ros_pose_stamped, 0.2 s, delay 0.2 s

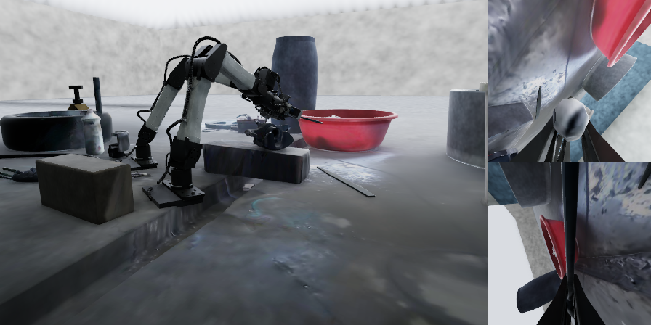R 537 -101 274, 89 -1 -46, -45 13 -88, 7. L 547 -25 266, 68 -45 -58, 68 12 72, 30. Camera -331 -1163 394, 50 84 -23, 86 -51 -1
right_pose: {position: {x: 0.5369, y: -0.1006, z: 0.2736}, orientation: {x: -0.562, y: 0.643, z: -0.348, w: 0.387}}
right_gripper: {position: 0.0075}
left_pose: {position: {x: 0.5468, y: -0.0248, z: 0.2657}, orientation: {x: 0.655, y: 0.599, z: 0.113, w: 0.446}}
left_gripper: {position: 0.0298}

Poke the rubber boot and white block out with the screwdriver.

right_pose: {position: {x: 0.5355, y: -0.0992, z: 0.2737}, orientation: {x: -0.562, y: 0.643, z: -0.348, w: 0.387}}
right_gripper: {position: 0.0451}
left_pose: {position: {x: 0.5500, y: -0.0213, z: 0.2629}, orientation: {x: 0.651, y: 0.604, z: 0.124, w: 0.442}}
left_gripper: {position: 0.0000}
